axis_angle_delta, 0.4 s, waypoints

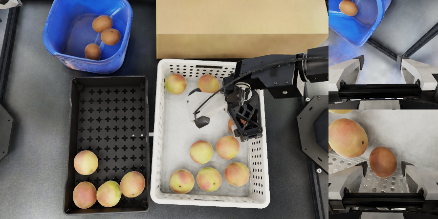R 32 -206 37, -17 -22 -96, 96 16 -21, 60. L 246 324 183, 43 -25 -87, -34 85 -41, 61. Camera -127 -1 691, 28 -3 -96, -1 -100 2

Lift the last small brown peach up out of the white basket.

right position: -0.5 -0.3 -1.2; rotation: 0.08 -0.50 0.86 0.6; gripper: 4.3
left position: 0.0 0.0 0.0; rotation: 0.03 0.80 0.60 0.1; gripper: 6.0
